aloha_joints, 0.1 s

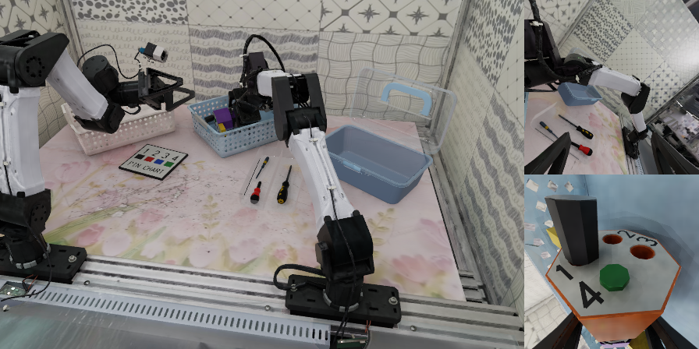R joints 25 154 139 -30 -16 85, 594 18 55, 48 53 -70, -61 -37 -70, 63. L joints -10 110 49 87 74 -66, 359 85 241, 9 -99 13, -74 2 67, 85. Camera -486 -237 638, 80 13 -59, 16 -99 0
[-0.166, 1.914, 0.847, 1.510, 1.293, -1.147, 0.91, 0.437, 2.696, 2.425, -0.522, -0.287, 1.478, 0.67]

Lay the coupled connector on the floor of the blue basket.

[-0.166, 1.914, 0.847, 1.510, 1.293, -1.147, 0.91, 0.435, 2.725, 2.457, -0.572, -0.309, 1.485, 0.56]
